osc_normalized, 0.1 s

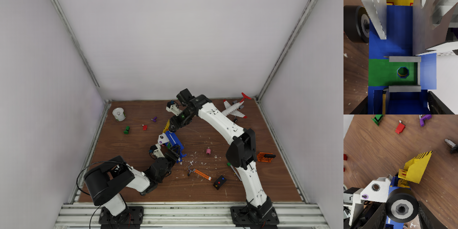R 388 56 169, 6 53 -85, 64 -67 -37, 47. L 286 48 89, 84 -47 -27, 11 -35 93, 72. Camera -110 37 879, 64 3 -77, 1 -100 -4

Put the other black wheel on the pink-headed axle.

[-0.004, 0.006, -0.012, 0.001, -0.004, 0.008, 0.21, 0.000, 0.000, 0.000, 0.000, 0.000, 0.000, -0.34]
